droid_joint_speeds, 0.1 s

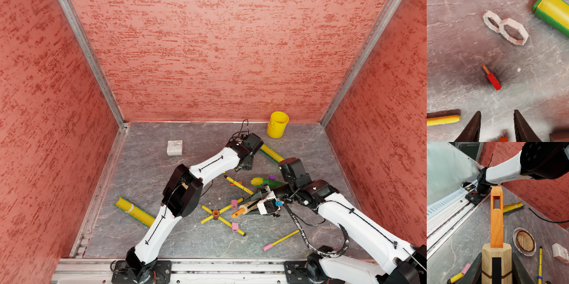R joints 28 65 48 -35 -64 -79, 151 -53 225, -19 92 -35, 82 34 46, 28. L joints -46 137 121 -50 -14 -32, 420 -70 77, 46 -11 -88, -19 -98 2, 37. Camera -116 61 883, 63 -1 -77, 0 -100 1

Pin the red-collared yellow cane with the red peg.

[0.00, 0.00, 0.00, 0.00, 0.00, 0.00, 1.00, -0.02, 0.10, 0.07, 0.00, -0.09, -0.19, 0.60]
